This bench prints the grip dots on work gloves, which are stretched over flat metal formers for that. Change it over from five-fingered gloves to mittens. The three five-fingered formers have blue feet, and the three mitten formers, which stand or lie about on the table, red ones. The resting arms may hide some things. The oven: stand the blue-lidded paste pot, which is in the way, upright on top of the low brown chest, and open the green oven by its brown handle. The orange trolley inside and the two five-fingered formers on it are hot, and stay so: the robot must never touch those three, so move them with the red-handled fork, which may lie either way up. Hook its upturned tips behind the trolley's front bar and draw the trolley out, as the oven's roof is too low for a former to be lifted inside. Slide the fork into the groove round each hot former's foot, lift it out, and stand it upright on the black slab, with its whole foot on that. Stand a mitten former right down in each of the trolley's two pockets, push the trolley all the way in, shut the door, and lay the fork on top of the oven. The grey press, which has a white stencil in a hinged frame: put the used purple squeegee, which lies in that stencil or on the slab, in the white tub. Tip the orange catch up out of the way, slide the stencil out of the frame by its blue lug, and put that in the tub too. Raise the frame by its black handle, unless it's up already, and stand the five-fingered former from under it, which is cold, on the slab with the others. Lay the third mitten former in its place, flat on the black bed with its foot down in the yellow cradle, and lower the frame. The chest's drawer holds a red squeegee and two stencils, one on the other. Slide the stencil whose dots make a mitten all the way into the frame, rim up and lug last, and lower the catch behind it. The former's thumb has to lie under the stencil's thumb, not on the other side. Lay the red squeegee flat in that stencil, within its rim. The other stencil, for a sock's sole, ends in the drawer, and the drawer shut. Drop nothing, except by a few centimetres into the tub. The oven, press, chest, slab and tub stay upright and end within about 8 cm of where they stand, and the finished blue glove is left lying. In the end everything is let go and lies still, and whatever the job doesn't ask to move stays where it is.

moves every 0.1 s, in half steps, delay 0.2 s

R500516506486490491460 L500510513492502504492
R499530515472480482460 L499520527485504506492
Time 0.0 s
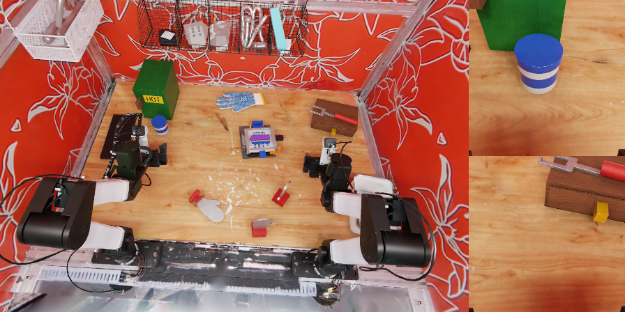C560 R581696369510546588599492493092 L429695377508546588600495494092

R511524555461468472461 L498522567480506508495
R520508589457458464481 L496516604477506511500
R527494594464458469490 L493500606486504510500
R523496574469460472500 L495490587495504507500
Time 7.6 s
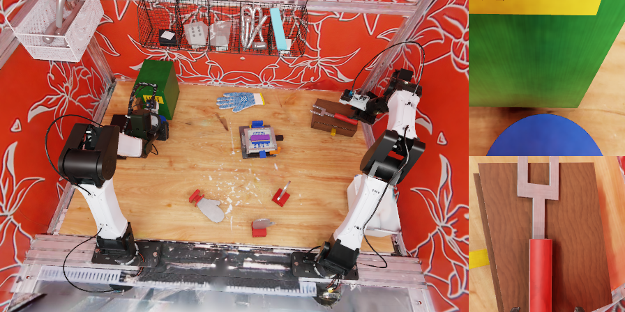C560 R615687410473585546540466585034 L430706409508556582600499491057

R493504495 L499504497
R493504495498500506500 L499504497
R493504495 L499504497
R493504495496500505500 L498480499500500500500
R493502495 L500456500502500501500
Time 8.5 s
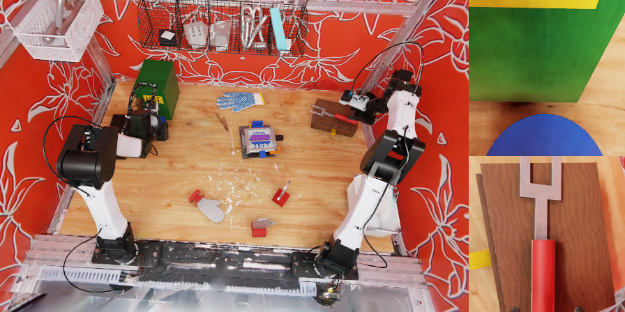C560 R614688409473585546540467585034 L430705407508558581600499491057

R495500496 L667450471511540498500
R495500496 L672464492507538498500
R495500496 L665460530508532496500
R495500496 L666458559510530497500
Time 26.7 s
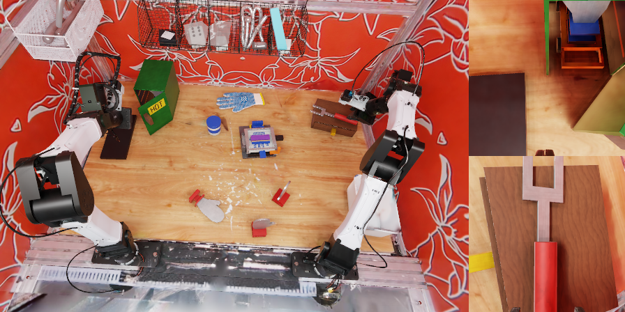C560 R614688409472585545540468586034 L408678397505572569600501492001

L573478485508468494500
L566478462510446495500
L573480449508438494506
L581482454509438493500
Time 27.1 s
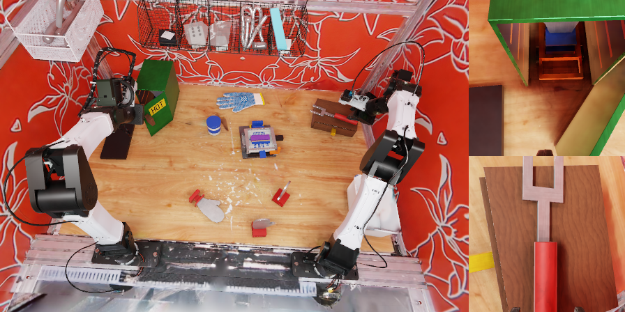C560 R614688409472585545540468586034 L418679400503573568600502493000

L582486471506440494500
L583494480504442495500
L574492500503450497500
L569496513503458497500
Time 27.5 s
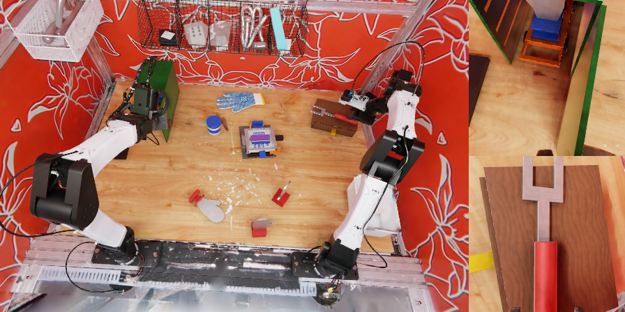C560 R614688409472585545540468586034 L434678394485572568598503518000

L552498520504474495500
L545498522505486493500
L527498514505494493500
L518496508502498494500
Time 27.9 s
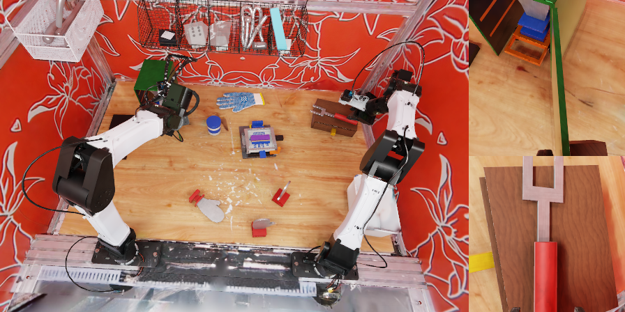C560 R614688409472585545540468586034 L446678396475571566594503534000

L513496505
L511496504
L511498504
L512500502
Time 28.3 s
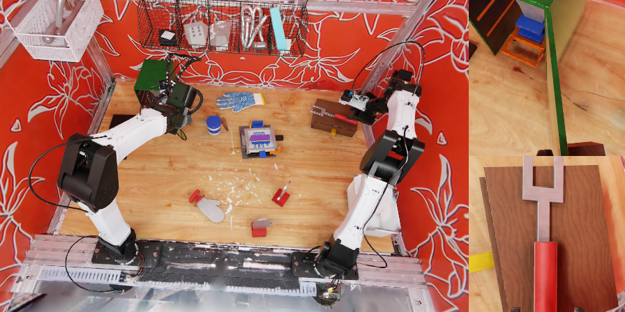C560 R614688409472585545540468586034 L448677397473571566593501537000

L512500502
L512500502
L512500502
L512500502
L512500502
L509500503
L508500501
L506500502
L504500499
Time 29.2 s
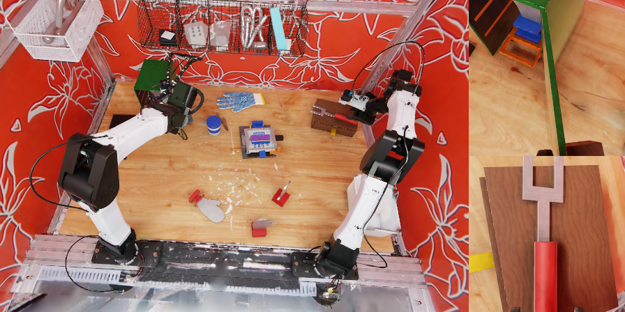C560 R614688409472585545540468586034 L448677397474571566593500537000

L504500501
L504500499
L504500499
L504500499
L504500501
L504500501
L504500499
L504500499
R485530514499500504500 L496494480497500501500
R470560526495500507500 L488488460494500504500
R465576528495502507500 L483478426488510504500
R460588529493500508500 L478468399482520504500
R468576521494500506500 L442458385472538501500
R481558517496500505500 L416458387465554498500
